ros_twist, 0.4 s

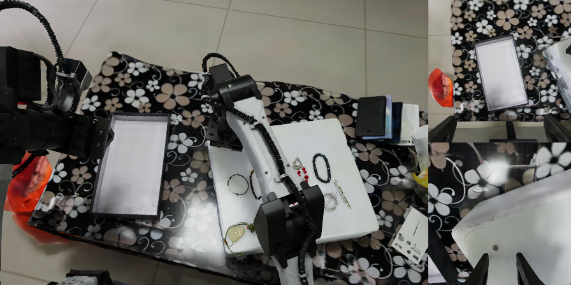R 405 26 113, 5 4 -100, 2 -100 -4, 31. L 274 274 322, 49 1 -87, -1 -100 -2, 94. Camera 63 -19 812, 44 10 -89, 22 -97 0

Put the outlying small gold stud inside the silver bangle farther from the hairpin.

right_twist: {linear: {x: -0.002, y: -0.001, z: -0.002}, angular: {x: 0.00, y: 0.01, z: 0.00}}
right_gripper: {position: 0.032}
left_twist: {linear: {x: 0.000, y: 0.000, z: 0.000}, angular: {x: 0.00, y: 0.00, z: 0.00}}
left_gripper: {position: 0.094}
